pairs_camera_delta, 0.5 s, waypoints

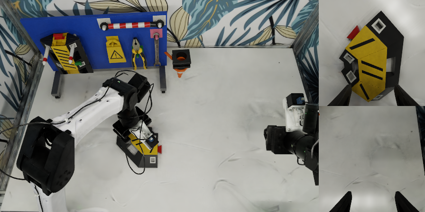R 331 76 681, 3 -12 99, 100 0 -3, 64. L -79 98 844, 13 57 81, -72 61 -31, 63. Camera 861, -2 -48 -88

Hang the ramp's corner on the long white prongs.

R: position x=+0 y=+0 z=+0 grip=-1 | L: position x=+6 y=+1 z=+10 rotation rx=+1.1 ry=+0.8 rz=-0.9 grip=+1
